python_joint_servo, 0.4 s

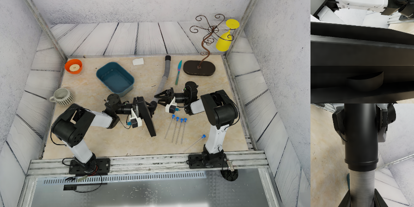R joints 16 108 38 63 -74 -71, 307 -50 147, 0 100 -3, 44 2 90, 31. L joints -33 99 32 69 62 66, 225 -20 184, -9 -100 1, -38 2 -92, 38. Camera -171 -10 968, 48 -3 -88, -5 -100 1
right.servo_j([0.279, 1.888, 0.668, 1.093, -1.290, -1.238])
right.gripper.move(0.031)
left.servo_j([-0.580, 1.727, 0.562, 1.196, 1.077, 1.153])
left.gripper.move(0.038)

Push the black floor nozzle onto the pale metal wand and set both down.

right.servo_j([0.280, 1.895, 0.663, 1.121, -1.291, -1.222])
right.gripper.move(0.000)
left.servo_j([-0.580, 1.726, 0.564, 1.186, 1.075, 1.161])
left.gripper.move(0.064)
